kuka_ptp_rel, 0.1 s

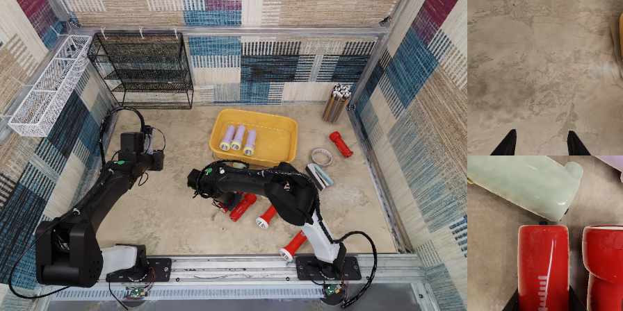R joints 61 125 93 -64 22 106, 243 3 19, 26 -26 -93, -69 -72 1, 35. L joints -4 71 46 -20 0 0, 356 277 141, 70 -6 -71, -9 -100 0, 47. Camera -158 -4 892, 56 0 -83, -1 -100 -1

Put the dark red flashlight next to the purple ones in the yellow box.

R: PTP_REL {A1 0.28, A2 -0.79, A3 2.80, A4 -3.99, A5 -0.02, A6 0.30}
R: GRIP(0.0)
L: GRIP(46.1)
